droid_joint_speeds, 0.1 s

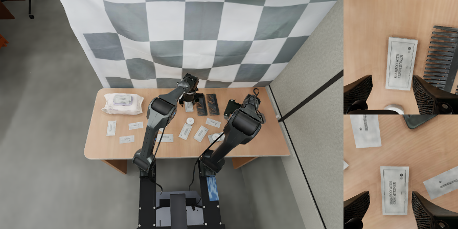R joints -37 103 -57 -3 52 -99, 238 -336 37, -1 1 -100, 90 -44 -1, 61. L joints -34 122 -93 0 66 -41, 357 -69 44, 0 -1 -100, 15 -99 1, 60. Camera -174 29 940, 46 0 -89, -1 -100 0

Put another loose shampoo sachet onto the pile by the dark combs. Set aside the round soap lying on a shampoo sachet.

[0.00, 0.00, 0.00, 0.00, 0.00, 0.00, 0.38, 0.12, -0.39, 0.58, 0.00, -0.19, -0.35, 0.39]
